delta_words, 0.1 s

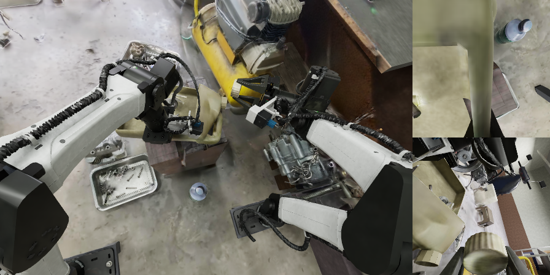R 141 412 291, -93 13 34, 2 -91 41, 44. L -47 537 193, 21 97 -9, -12 -7 -99, 8. Camera 928, 12 93 34, 99 -13 0

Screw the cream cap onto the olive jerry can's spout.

R up 2 away 1 tipaway 0 close 44 L left 8 up 23 cw 2 tipright 2 close 8
